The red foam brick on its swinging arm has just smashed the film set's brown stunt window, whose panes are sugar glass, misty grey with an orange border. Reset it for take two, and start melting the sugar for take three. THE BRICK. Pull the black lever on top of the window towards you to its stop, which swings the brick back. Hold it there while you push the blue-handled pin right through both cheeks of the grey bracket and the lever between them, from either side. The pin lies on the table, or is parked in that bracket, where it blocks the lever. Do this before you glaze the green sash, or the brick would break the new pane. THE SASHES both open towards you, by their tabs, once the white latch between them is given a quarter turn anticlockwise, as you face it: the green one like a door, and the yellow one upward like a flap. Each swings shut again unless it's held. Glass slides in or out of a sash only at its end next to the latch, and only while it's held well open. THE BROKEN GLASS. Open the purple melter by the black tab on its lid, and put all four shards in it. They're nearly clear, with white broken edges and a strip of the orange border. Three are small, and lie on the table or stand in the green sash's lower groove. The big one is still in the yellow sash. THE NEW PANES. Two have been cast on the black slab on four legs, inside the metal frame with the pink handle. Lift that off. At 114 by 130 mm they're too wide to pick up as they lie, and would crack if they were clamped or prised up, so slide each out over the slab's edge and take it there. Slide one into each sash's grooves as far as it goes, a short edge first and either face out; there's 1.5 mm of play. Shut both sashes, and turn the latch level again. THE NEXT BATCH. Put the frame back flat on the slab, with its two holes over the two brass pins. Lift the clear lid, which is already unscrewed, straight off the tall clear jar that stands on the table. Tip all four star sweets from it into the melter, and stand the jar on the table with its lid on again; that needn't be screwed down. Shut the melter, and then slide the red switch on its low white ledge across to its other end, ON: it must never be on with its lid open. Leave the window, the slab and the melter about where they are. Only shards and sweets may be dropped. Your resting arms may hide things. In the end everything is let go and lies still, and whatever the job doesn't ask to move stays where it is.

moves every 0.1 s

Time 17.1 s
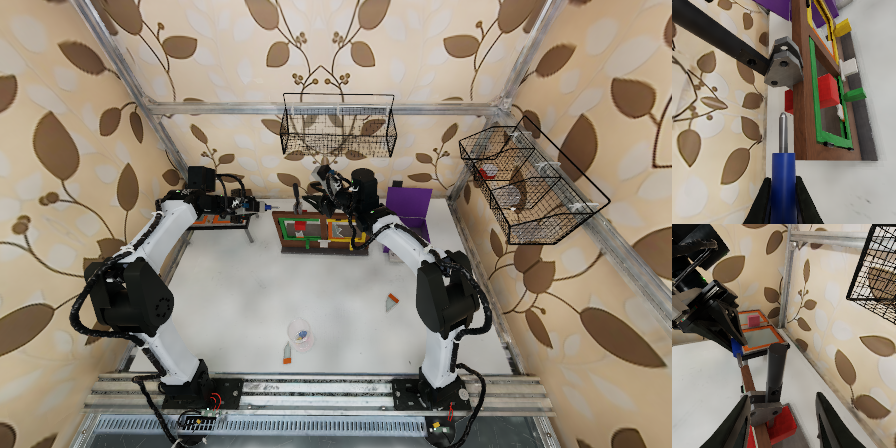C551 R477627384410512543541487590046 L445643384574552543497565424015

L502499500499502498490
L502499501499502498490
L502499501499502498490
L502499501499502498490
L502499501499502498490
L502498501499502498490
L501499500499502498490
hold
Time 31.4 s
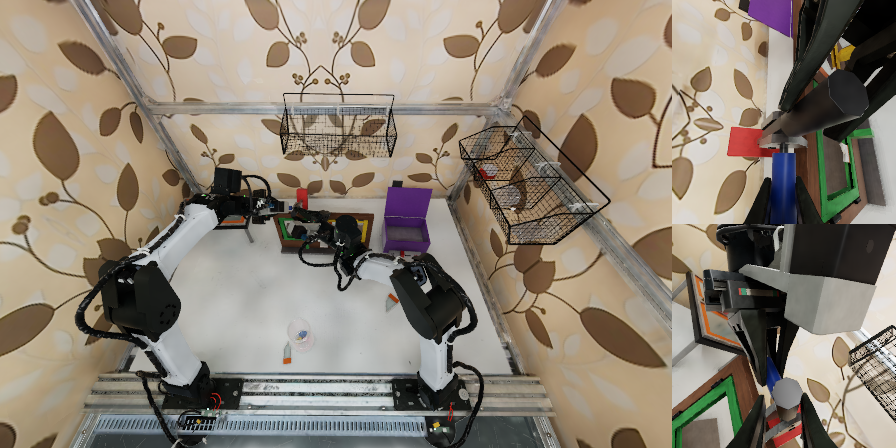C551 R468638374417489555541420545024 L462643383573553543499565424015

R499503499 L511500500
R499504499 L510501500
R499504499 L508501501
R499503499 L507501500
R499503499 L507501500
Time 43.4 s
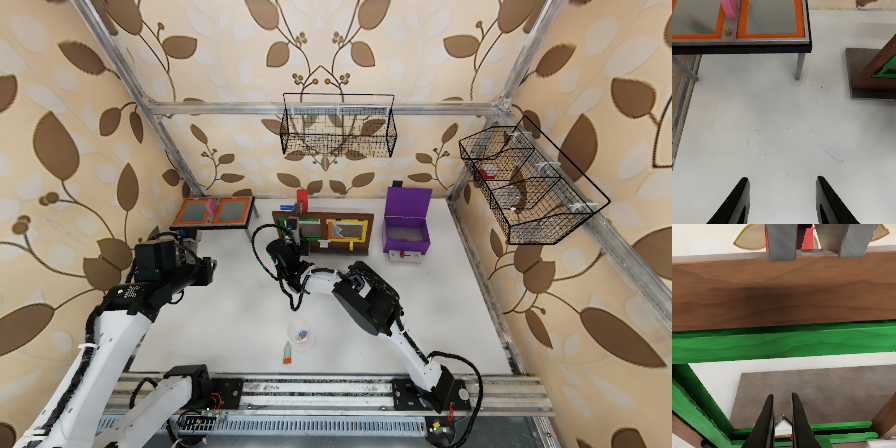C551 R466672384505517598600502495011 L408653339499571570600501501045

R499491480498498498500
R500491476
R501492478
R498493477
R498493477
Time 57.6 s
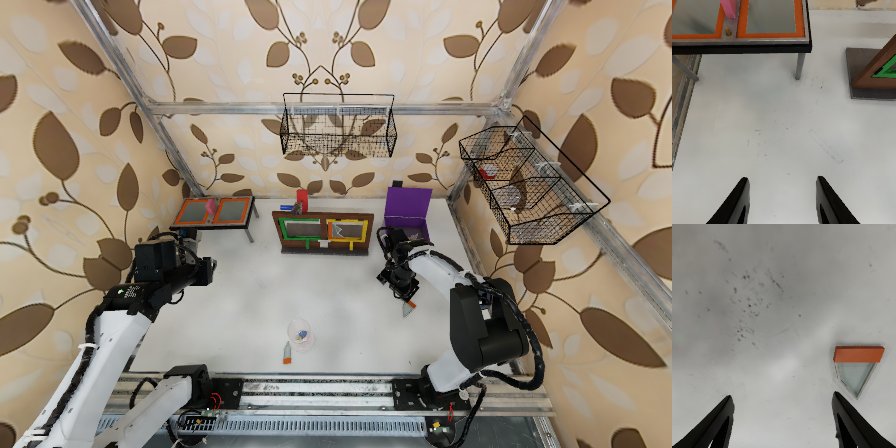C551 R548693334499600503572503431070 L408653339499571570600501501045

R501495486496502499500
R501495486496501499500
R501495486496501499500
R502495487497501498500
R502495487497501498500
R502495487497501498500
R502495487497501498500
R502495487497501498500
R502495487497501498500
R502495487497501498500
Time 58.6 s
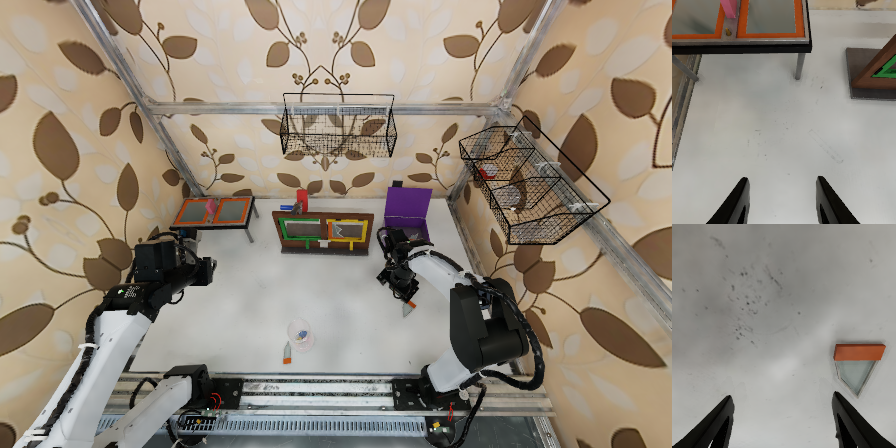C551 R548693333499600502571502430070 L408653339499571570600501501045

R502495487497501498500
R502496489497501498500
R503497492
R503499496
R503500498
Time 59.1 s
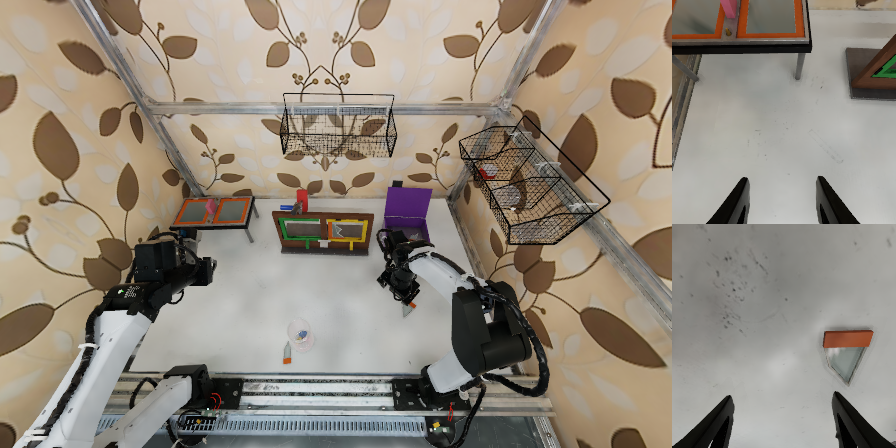C551 R548692331499600500571500429070 L408653339499571570600501501045

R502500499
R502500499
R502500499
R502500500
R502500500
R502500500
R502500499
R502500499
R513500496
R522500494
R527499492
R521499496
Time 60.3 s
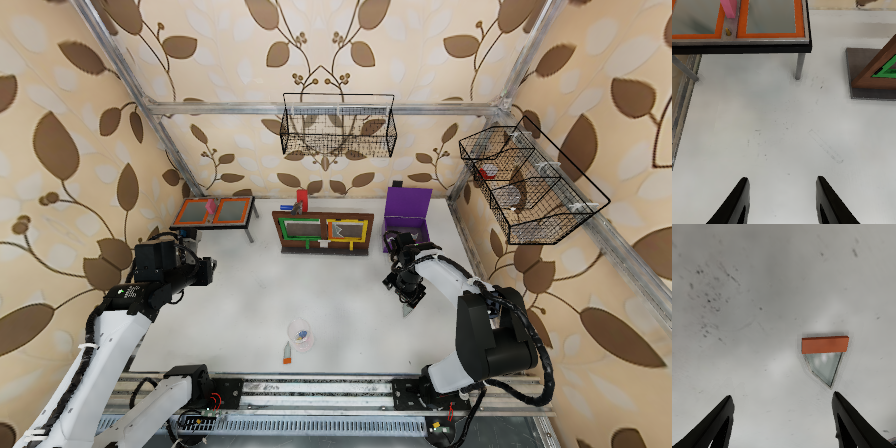C551 R553692329499600499569500428070 L408653339499571570600501501045

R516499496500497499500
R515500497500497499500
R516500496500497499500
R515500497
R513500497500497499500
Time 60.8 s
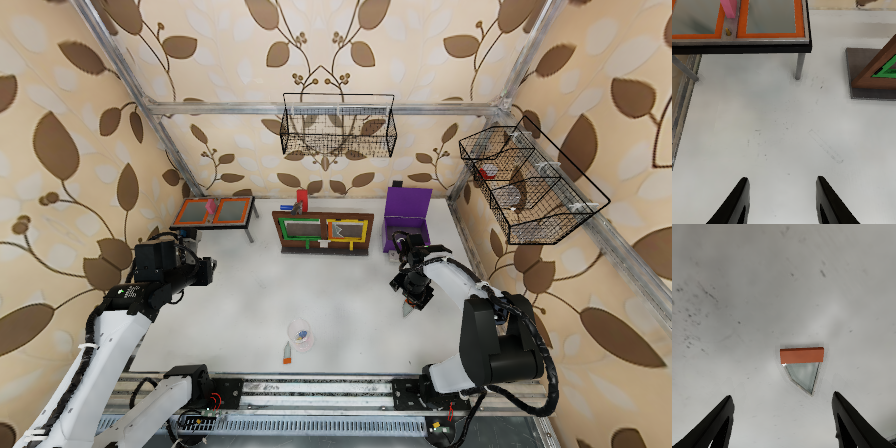C551 R557692327499600499570500428070 L408653339499571570600501501045

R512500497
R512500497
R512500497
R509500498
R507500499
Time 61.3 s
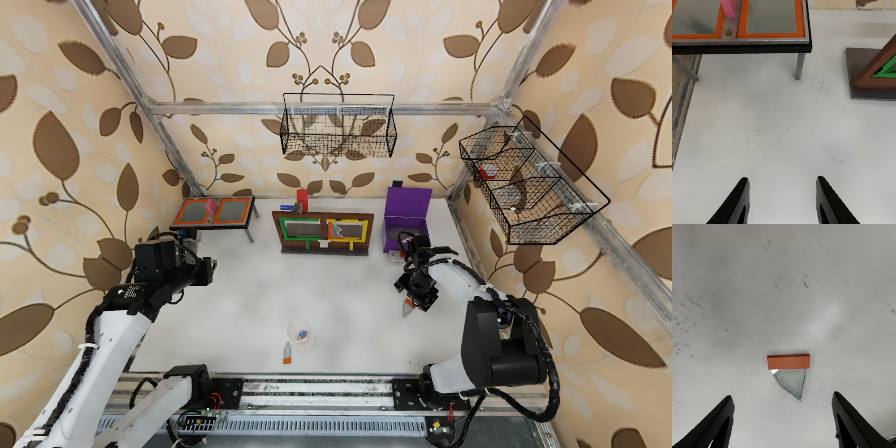C551 R560692326499600499570500429070 L408653339499571570600501501045

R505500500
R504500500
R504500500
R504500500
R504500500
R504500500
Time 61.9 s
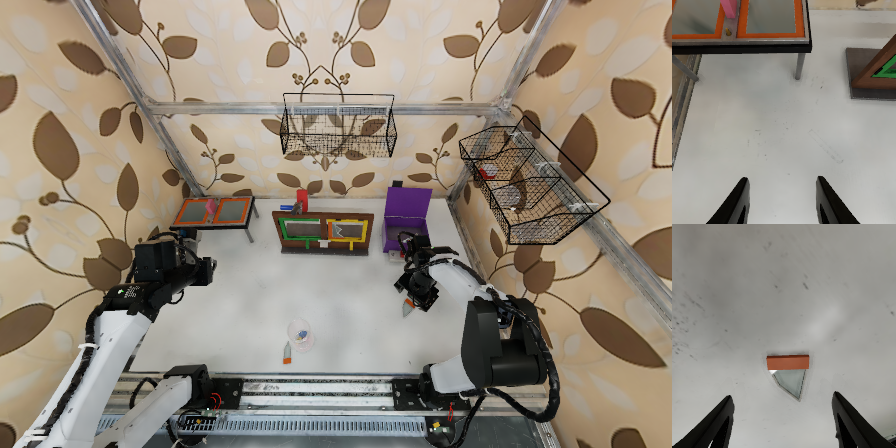C551 R560692326499600499571500429070 L408653339499571570600501501045

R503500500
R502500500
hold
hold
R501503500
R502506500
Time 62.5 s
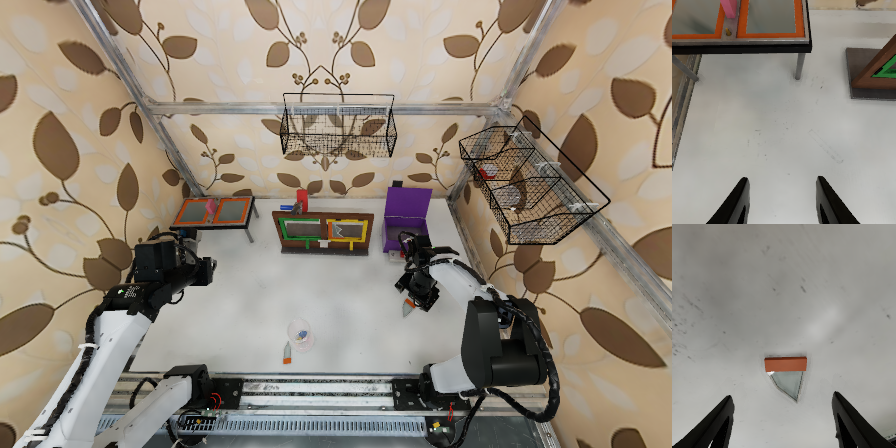C551 R561692326500600499571499430070 L408653339499571570600501501045

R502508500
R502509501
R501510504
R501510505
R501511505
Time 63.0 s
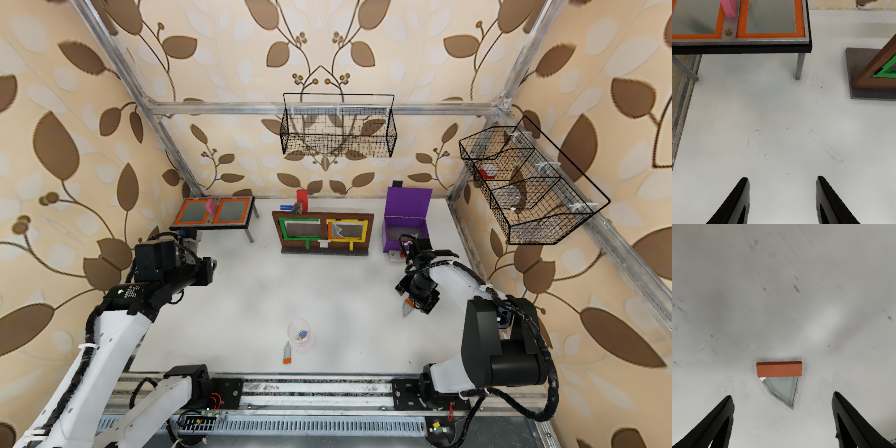C551 R562694325500600499571499430070 L408653339499571570600501501045

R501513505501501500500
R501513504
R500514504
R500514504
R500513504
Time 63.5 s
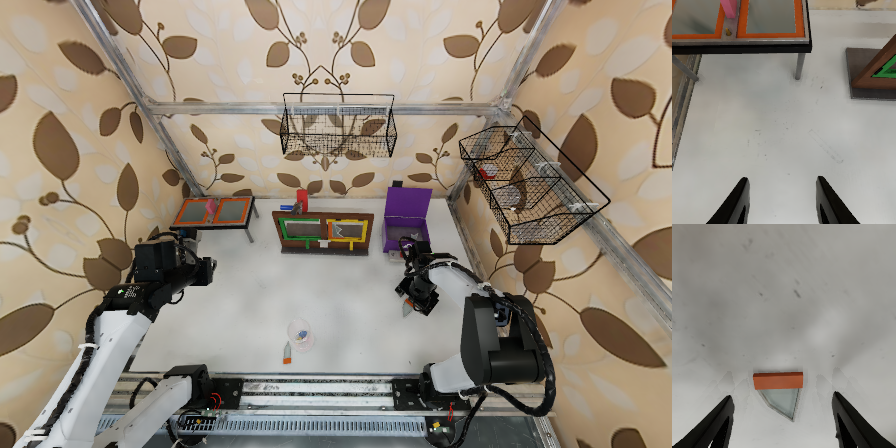C551 R562697325500600499571499430070 L408653339499571570600501501045

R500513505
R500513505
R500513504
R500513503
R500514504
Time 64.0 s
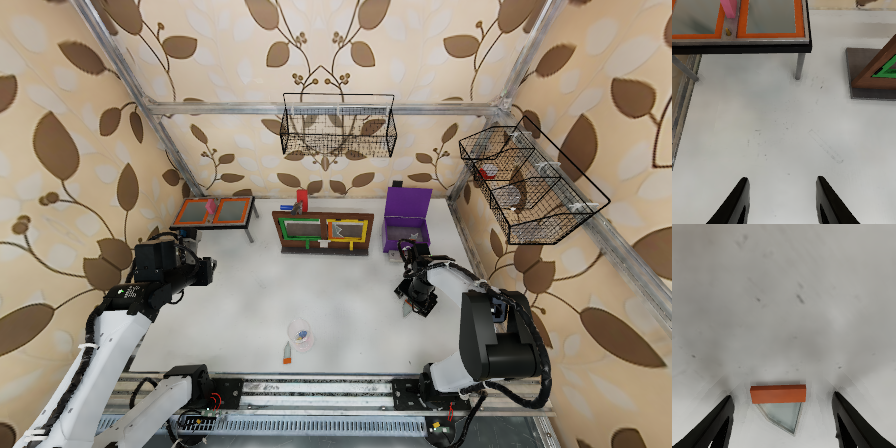C551 R562700325500600499571499430070 L408653339499571570600501501045

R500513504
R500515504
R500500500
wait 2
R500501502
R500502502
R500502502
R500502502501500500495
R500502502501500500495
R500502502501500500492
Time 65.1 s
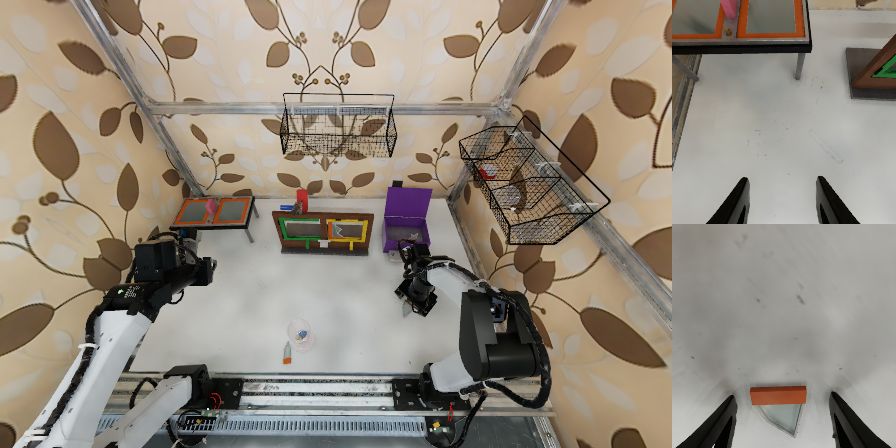C551 R562700325500600499571500430065 L408653339499571570600501501045

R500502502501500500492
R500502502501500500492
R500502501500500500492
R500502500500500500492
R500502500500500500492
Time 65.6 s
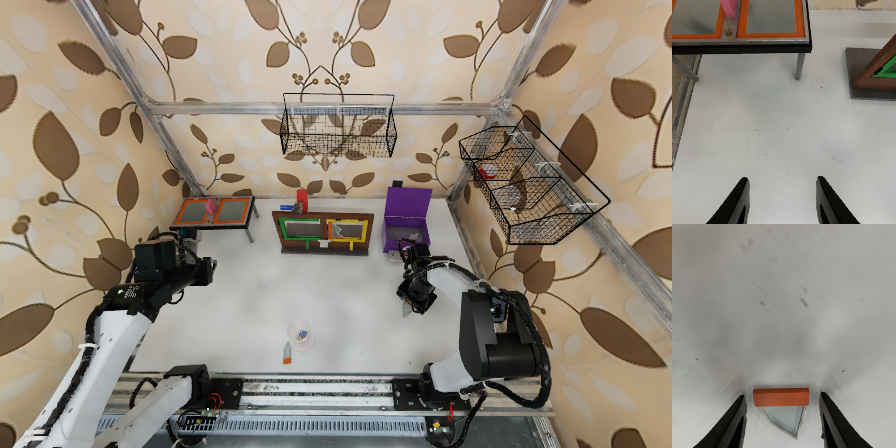C551 R562700326500600501571500430050 L408653339499571570600501501045

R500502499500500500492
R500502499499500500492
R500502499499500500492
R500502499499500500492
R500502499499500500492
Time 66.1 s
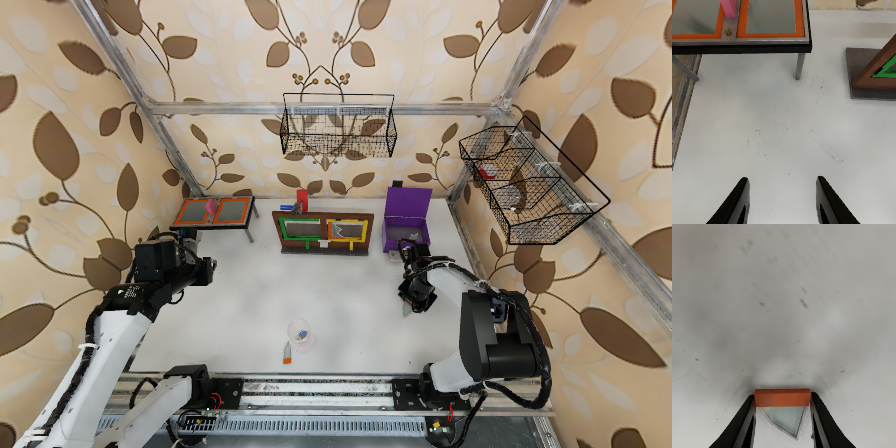C551 R562700326500600501571500430038 L408653339499571570600501501045

R500502499499500500492
R500502499499500500495
R500502499499500500495
R500502499499500500506
R500502499
R500491499
R500480499
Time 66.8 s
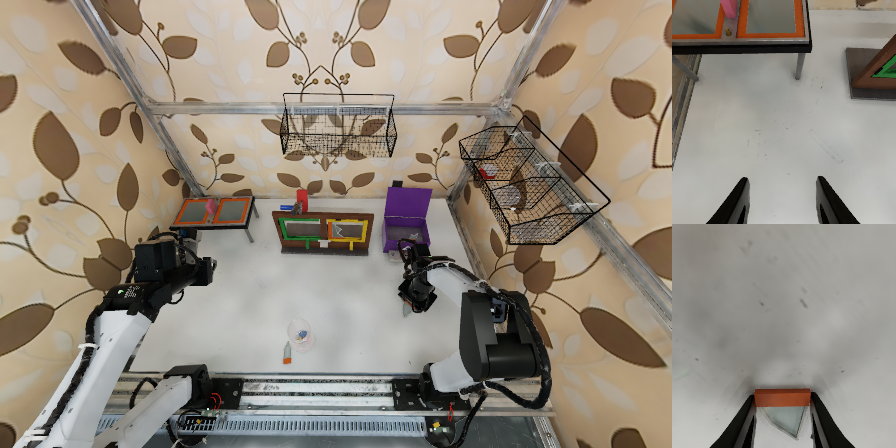C551 R562700325500600500571500430037 L408653339499571570600501501045

R500469499
R500460502
R499466503
R500476500
R500487497
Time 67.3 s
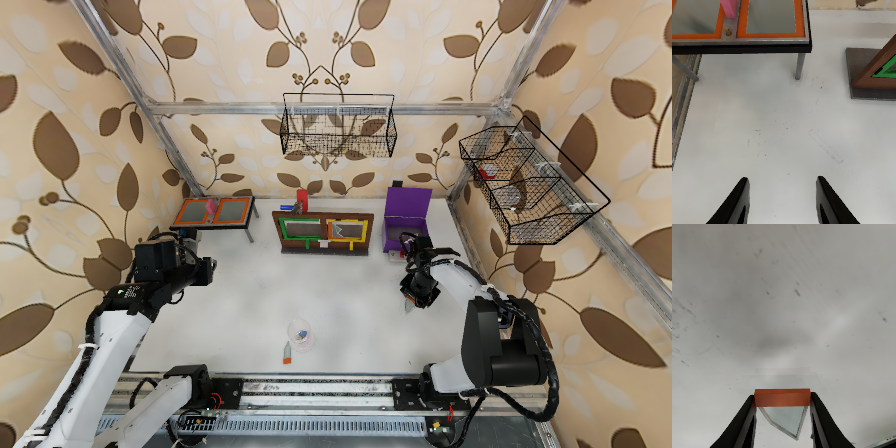C551 R562692326500600499571499430037 L408653339499571570600501501045

R499489499
R499489502
R499490503
R499490504503500500500
R499490504503500500500
R499490504503500500500
R499490504503500500500
R499490504503500500500
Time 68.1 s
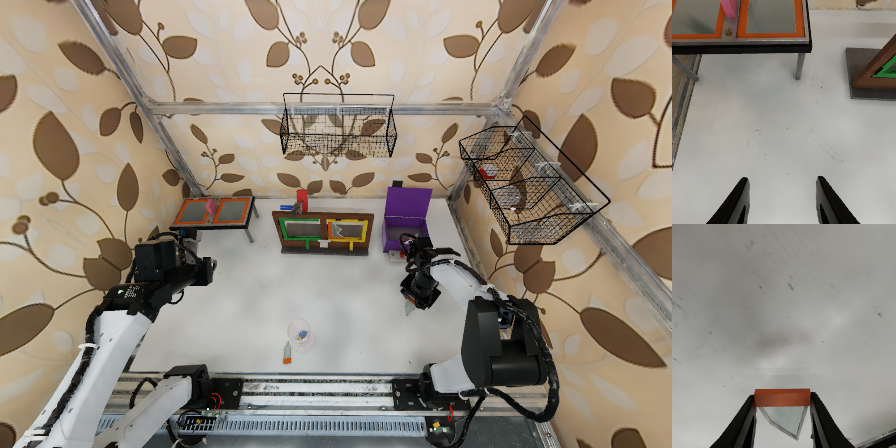C551 R562692325501600497571498430037 L408653339499571570600501501045

R500490504503500500500
R500492504
R500495502
R499498501
hold
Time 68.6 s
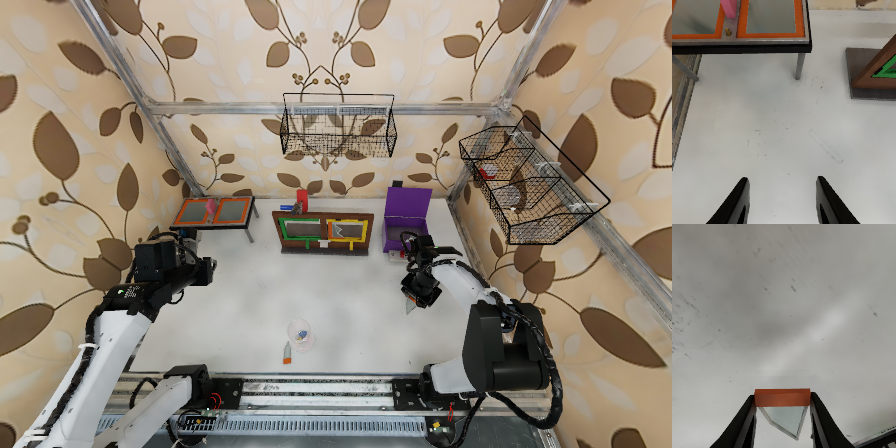C551 R562690325501600499571499430037 L408653339499571570600501501045

R500498501
R500498502
R500498502
R500498502
R500499502
hold
R499499501
R499499501
hold
R500492515505496499500
R500486529509492497500
R500483536511490496500
R500484541512488495500
R500487542511486494500
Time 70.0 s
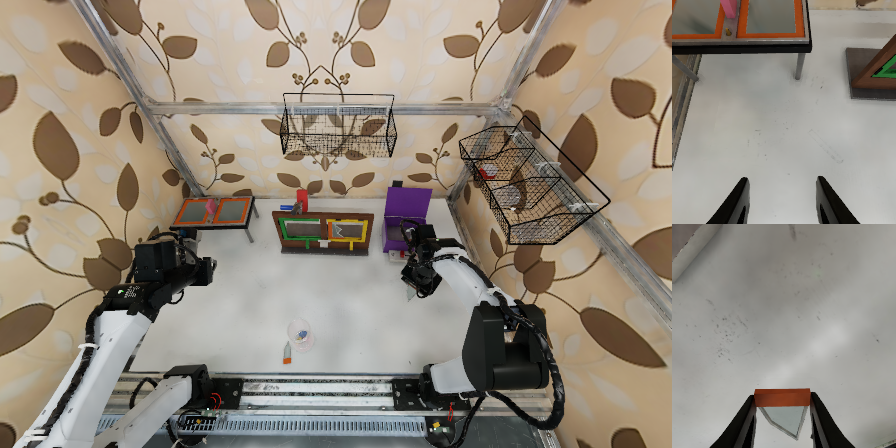C551 R563683335504599511576504436037 L408653339499571570600501501045

R500490540510487494500
R499488543511486494500
R499487545512485493500
R499487544512486494500
R499487546513486494500
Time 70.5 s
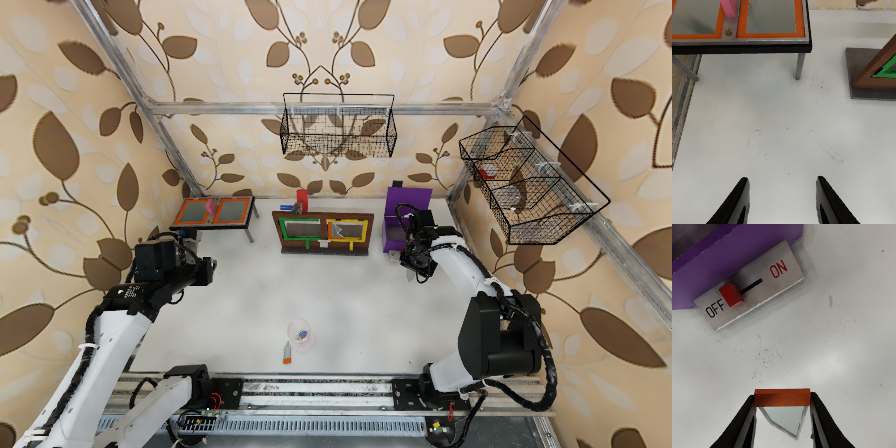C551 R563677349508597524586506449037 L408653339499571570600501501045

R498486548513485494500
R498487546513486494500
R498485549514485494500
R498485550514485493500
R497485548513486494500
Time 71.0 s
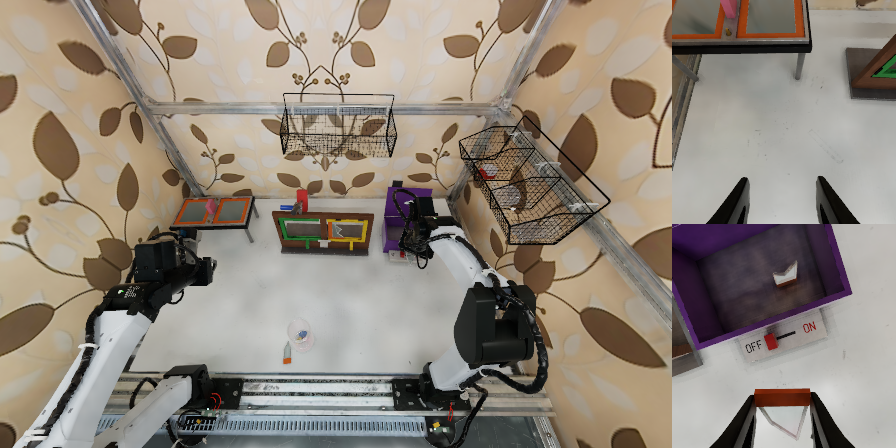C551 R563671363509592539593506464037 L408653339499571570600501501045

R498484550514486494500
R498483551515485493500
R498484549515486494500
R497484551515486494500
R497484553516486494500
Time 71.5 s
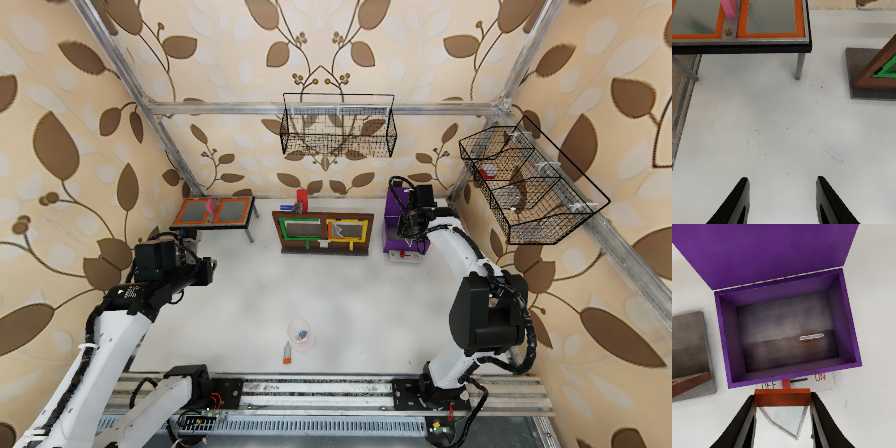C551 R562665378508585552598502481037 L408653339499571570600501501045

R497486549514487495500
R498498543512489497500
R498507536510491498500
R497512531508493500500
R496515526507495501500
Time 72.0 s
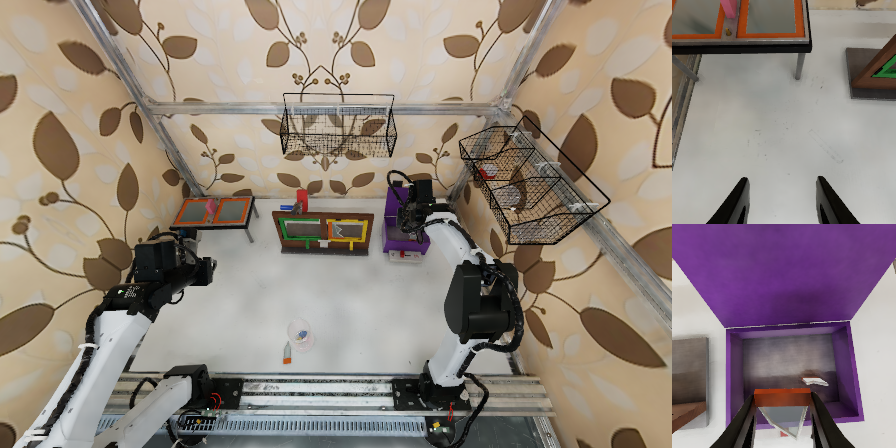C551 R563665389507579560599498490037 L408653339499571570600501501045

R496516521505496501500
R497517517504497502500
R497518514503497502500
R497520512503498502500
R497519512502498502500
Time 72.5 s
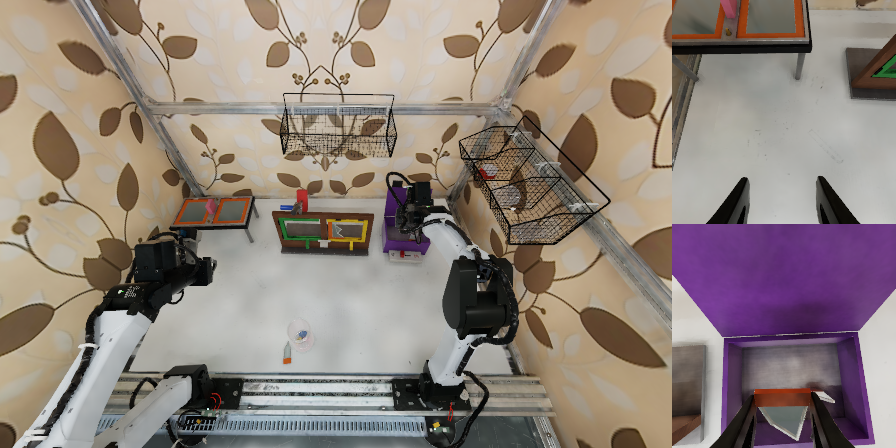C551 R563668391507578562600498491037 L408653339499571570600501501045

R497519512502498502500
R497518512502498502500
R497515511502498502500
R497513510502498502500
R497512509502498502530
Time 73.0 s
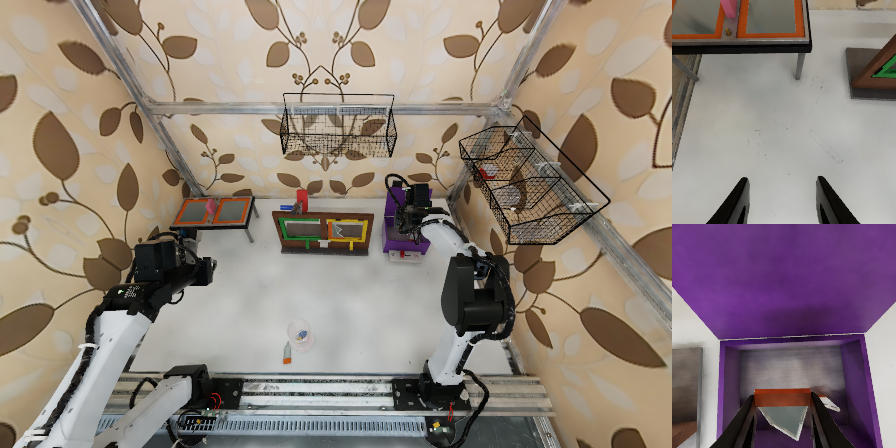C551 R563670393507578562600498491043 L408653339499571570600501501045

R497511508502498502530
R497511508502498502518
R497512507502498502500
R497512507
R497512506
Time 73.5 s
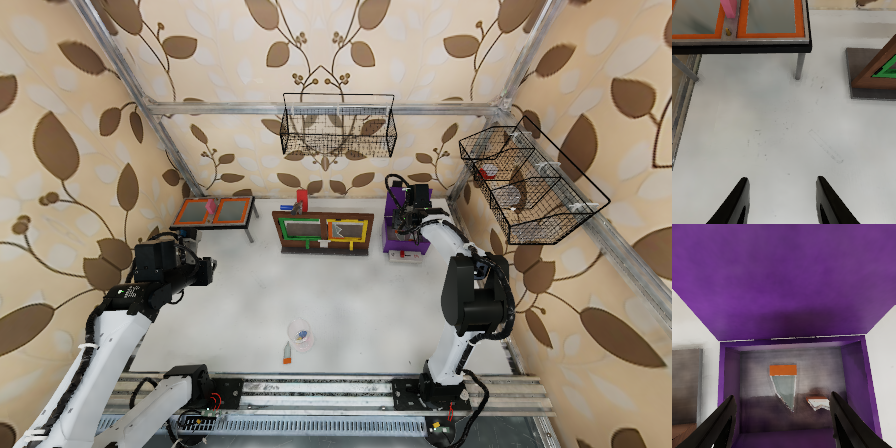C551 R563671393507577563600498491066 L408653339499571570600501501045

R497510507
R497510507
R497510507
R497510507
R497510507
R497510507
R497510507
R498509506
R498507504
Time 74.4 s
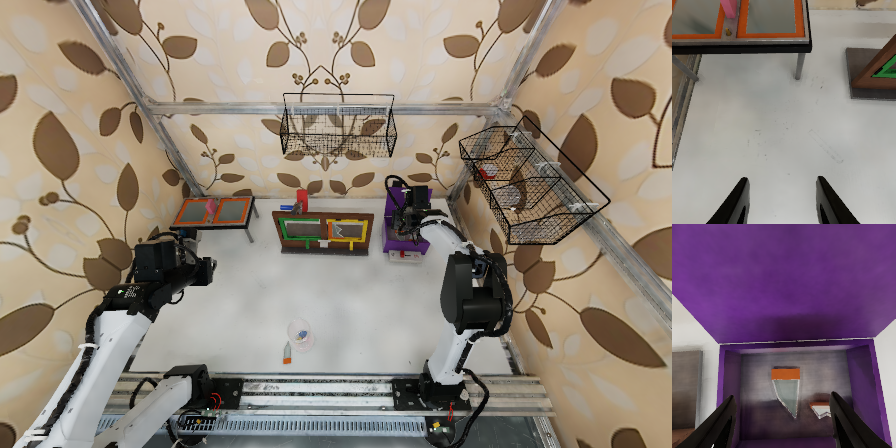C551 R562673394505577564600500492066 L408653339499571570600501501045

R499503502
R499499502
hold
hold
R499488491 L504500501503506501495
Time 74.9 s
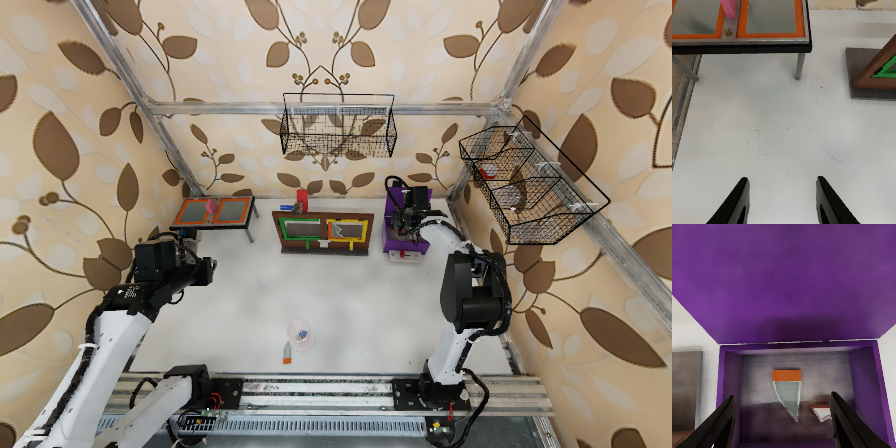C551 R562673394505577564600500493066 L408653339499571570600501501045

R498477481 L509501503506511502495
R497470476 L511501503507513503494
R492461470502501503495 L515501505510517504494
R488459467504503505495 L518499508512521504494
R480475463505507511494 L520499509515523505500
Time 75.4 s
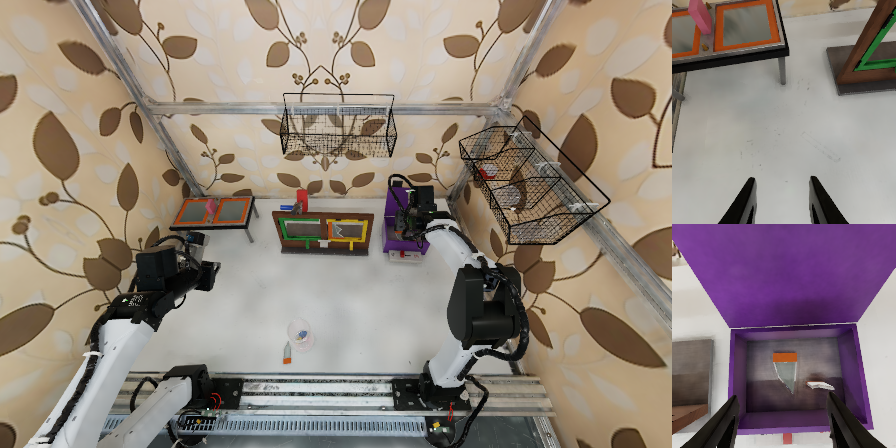C551 R562665386504576565600502491062 L412655339508566575599505485035

R470489464506510517494 L522497510516525505500
R464498468508513521494 L523495510518525505500
R464497475511515523494 L523493510519526506500
R464492481514516525494 L523492510520526506500
R465487486516518525494 L524492509520526507500
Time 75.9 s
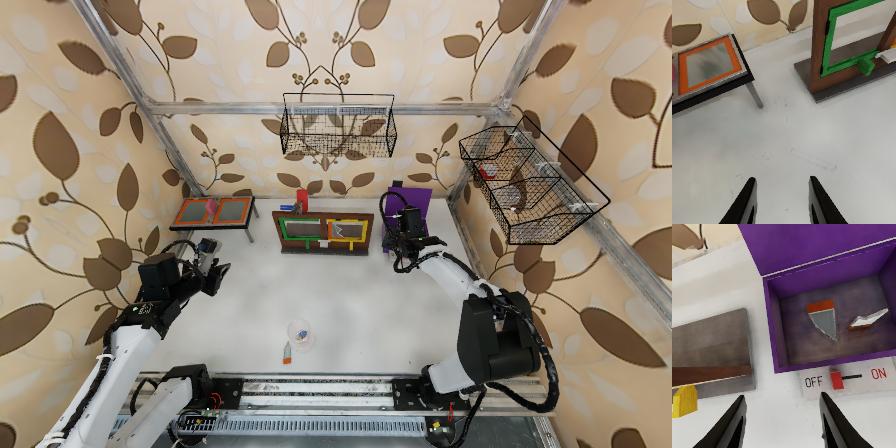C551 R548671371495574567595524480051 L419656342526554580590516460035

R465485492517519526494 L524491508521525507500
R465486496517520526494 L524493508521525507500
R464487499516520526494 L523494508522524507500
R464487502516520526495 L523495507522523508500
R464486505517521526500 L523493506523523508500
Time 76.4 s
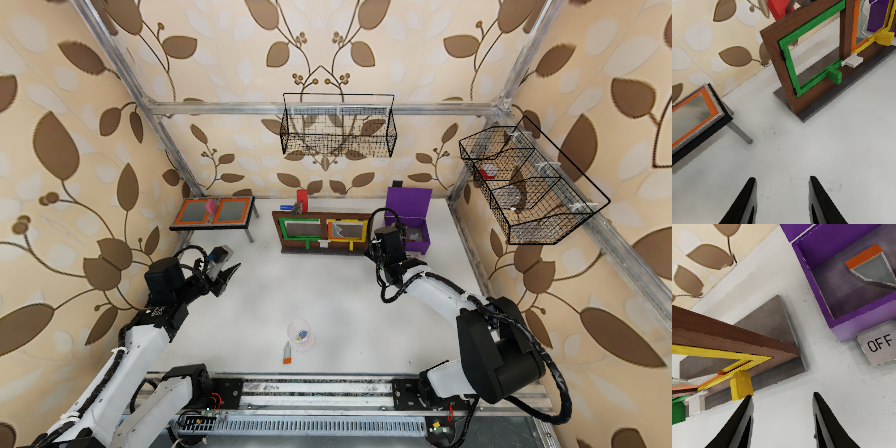C551 R531673367489563577580551470041 L427657344544540581575533443035

R464489507516521526500 L523491506524523508500
R465495507515521526500 L523491505524523508500
R466499506513521526500 L522492504524522508500
R466498505514522527500 L522492503525522508500
R466496505514522527500 L522493502525521508500
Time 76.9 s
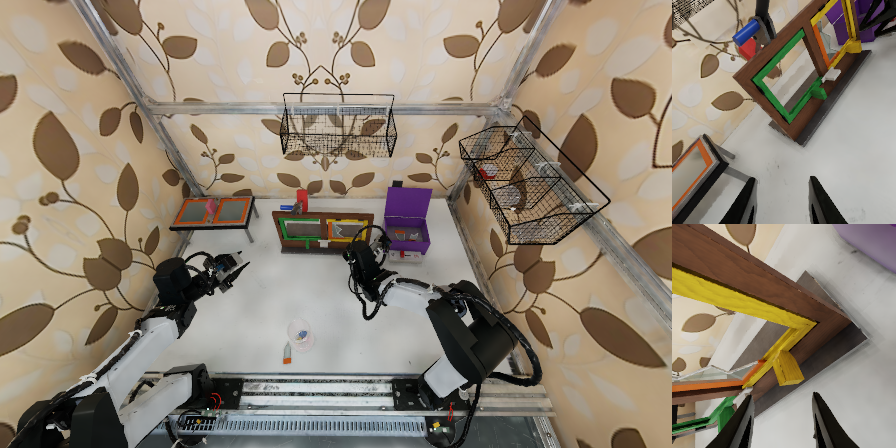C551 R514677367489550586557574465041 L433657347560526576557553437035

R466495504514522527500 L523493501526521508500
R467495504514522527500 L523493500526521508500
R466491506515522528500 L522492500527520508500
R465488507516521529500 L523493499527521508500
R465487507516521529500 L523493497527520508500
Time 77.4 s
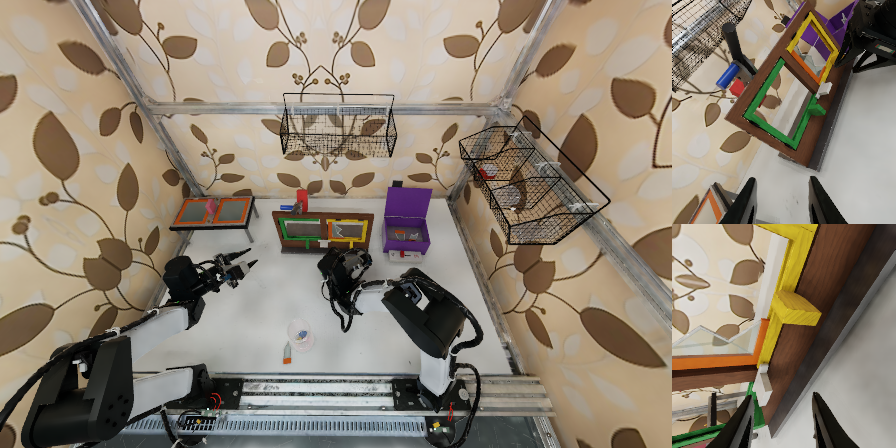C551 R498682366494537593528590466041 L439658349573514567539573444035

R466489505515521528500 L523494496527520508500
R475491512512518523500 L523493496527519508500
R485492517510515519500 L522493497528519508500
R497494525507511512500 L521492499528519508500
R502496530505508508500 L520490500529518507500
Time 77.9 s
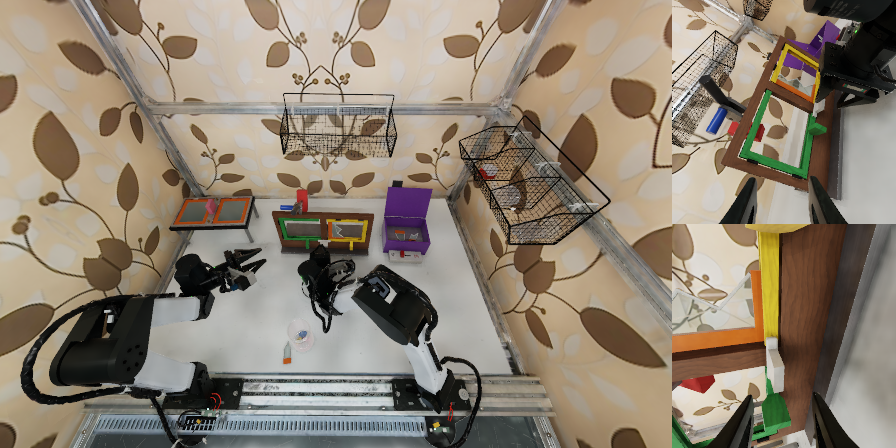C551 R488683371500527596504596473041 L446659350584504554521589460035

R505496524503506504500 L516491498522514505500
R504496519502504503500 L516494497521513505500
R500497513502502502500 L516495498522514506500
R497497510 L518498500524516506500
R496498506 L518501500524516506500
